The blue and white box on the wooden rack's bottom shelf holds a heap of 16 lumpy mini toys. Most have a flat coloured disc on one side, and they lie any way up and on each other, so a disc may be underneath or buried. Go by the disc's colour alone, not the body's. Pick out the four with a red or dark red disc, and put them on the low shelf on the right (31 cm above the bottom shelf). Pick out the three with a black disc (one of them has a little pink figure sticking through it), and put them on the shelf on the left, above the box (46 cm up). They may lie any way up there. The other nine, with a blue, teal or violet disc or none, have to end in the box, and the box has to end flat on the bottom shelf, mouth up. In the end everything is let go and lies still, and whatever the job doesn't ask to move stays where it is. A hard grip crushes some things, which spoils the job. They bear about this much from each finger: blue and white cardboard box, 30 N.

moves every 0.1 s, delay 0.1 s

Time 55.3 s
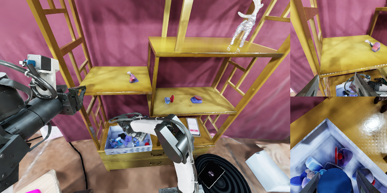C540 R501670355531584546582502442056 L446554322510514599600500490057

R498500499499498500494
R498500499499499501494
R498500499499499501494
R498500499499500501494
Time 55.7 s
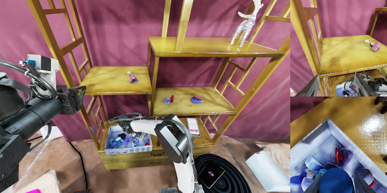C540 R501670355531584545582501443047 L446554322510514599600500490057

R499500500500500501494
R499500500500500501495
R495483503502500503495
R492466506504500505507
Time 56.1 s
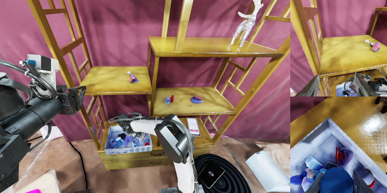C540 R501670355530584545583501443045 L446554322510514599600500490057

R492460507505500506500
R491456508506500507500
R494465507506500505500
R495475506505500504500
